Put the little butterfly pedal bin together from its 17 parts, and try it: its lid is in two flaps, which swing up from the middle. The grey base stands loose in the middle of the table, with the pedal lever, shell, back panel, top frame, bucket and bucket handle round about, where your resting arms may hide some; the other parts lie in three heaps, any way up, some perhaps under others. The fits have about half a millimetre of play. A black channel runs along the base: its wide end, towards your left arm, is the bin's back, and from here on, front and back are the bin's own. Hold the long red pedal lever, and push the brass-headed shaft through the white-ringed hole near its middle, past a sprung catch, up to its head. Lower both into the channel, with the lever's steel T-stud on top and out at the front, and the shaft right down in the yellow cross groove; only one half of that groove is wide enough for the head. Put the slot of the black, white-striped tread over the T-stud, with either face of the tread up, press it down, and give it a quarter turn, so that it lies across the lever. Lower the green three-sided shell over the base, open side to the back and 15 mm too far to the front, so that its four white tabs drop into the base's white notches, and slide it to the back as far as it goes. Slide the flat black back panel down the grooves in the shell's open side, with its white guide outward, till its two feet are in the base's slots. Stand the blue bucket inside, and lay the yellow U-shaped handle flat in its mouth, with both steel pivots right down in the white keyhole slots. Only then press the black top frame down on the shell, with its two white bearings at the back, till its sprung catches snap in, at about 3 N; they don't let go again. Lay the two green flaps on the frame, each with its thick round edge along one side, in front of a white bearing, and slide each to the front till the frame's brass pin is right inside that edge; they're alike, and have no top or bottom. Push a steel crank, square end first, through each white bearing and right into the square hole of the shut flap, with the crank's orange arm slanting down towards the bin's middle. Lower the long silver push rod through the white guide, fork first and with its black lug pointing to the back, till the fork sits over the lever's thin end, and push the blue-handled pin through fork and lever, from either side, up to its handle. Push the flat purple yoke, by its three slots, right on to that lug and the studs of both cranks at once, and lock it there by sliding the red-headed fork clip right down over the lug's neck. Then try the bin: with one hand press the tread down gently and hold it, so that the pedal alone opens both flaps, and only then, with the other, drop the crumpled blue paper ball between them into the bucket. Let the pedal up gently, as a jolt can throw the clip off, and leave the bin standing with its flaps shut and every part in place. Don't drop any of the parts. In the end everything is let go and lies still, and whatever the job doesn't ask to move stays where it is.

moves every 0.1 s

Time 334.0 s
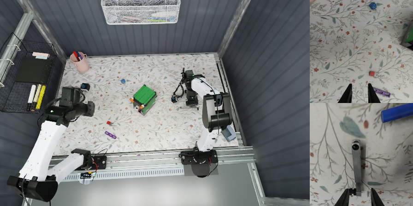C562 R557733371515599499495502600031 L422692348509583555599500484023

R499498498
hold
hold
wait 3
R499504500
R499508499
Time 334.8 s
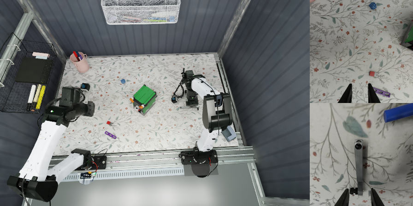C562 R557733370515599498495503600031 L422692348509583555599500484023

R499512500
R498513502
R498510505
R499510506
R499511506
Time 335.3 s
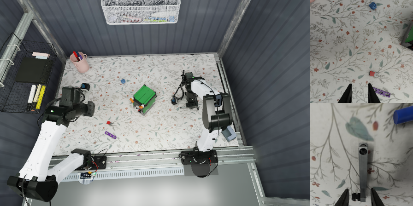C562 R557736369514599498495503600031 L422692348509583555599500484023

R499513505
R499512504
R499513504
R499514503
R499513503
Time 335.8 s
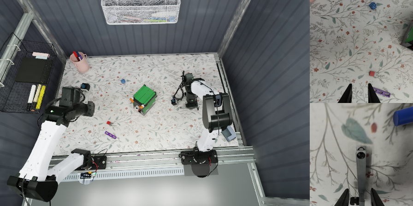C562 R557737369514599500495501600031 L422692348509583555599500484023

R500512503
R499510503
R499509502
R500509502
R500509502
